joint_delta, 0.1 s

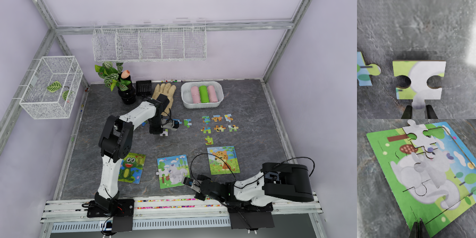R joints 80 79 4 35 18 -3, 98 -45 19, 43 67 -60, 90 -36 24, 0. L joints -29 125 96 -60 0 63, 372 110 30, 2 0 -100, -100 1 -2, 13. Camera -144 12 970, 53 -1 -85, -3 -100 0

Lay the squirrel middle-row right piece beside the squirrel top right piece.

R497492505476495499500 L505511518480507510509
